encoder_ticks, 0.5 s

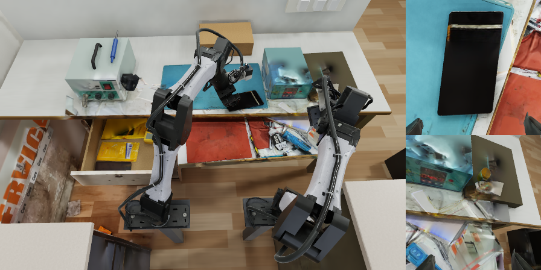R joints -32 57 48 -29 -9 -37, 287 -347 224, 76 -28 -59, -1 -91 41, 68. L joints -26 125 114 -61 20 42, 422 -60 129, 11 -43 -90, -95 -32 3, 91. Camera -162 43 871, 48 1 -87, -2 -100 -2
1689,2702,2600,1724,1949,1630,68,1754,3472,3345,1349,2277,2527,91

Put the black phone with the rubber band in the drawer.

1688,2706,2604,1722,1943,1630,68,1736,3531,3447,1318,2311,2575,91
